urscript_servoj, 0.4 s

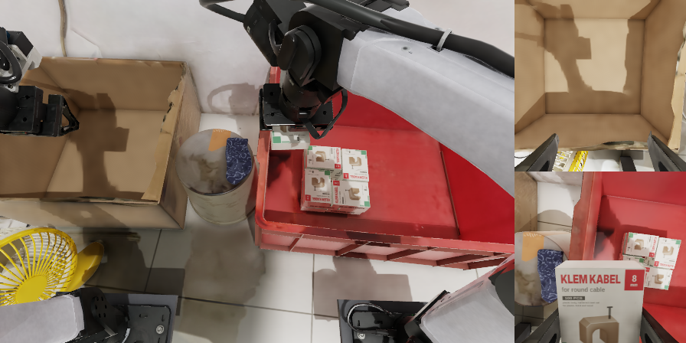R joints 37 105 94 -65 9 32, 335 -44 322, 29 2 -96, 7 -100 0, 65. L joints 23 85 75 -61 9 22, 310 368 340, 36 0 -93, -1 -100 0, 83. Camera 46 6 730, 43 1 -90, 3 -100 0
servoj([0.6388, 1.8257, 1.6405, -1.1408, 0.1636, 0.5538]) # right
rq_move(74) # right
servoj([0.4065, 1.4826, 1.3167, -1.0722, 0.1515, 0.3881]) # left
rq_move(24) # left

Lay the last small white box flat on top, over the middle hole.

servoj([0.5148, 1.7212, 1.4415, -1.0254, 0.1341, 0.4467]) # right
rq_move(106) # right
rq_move(22) # left
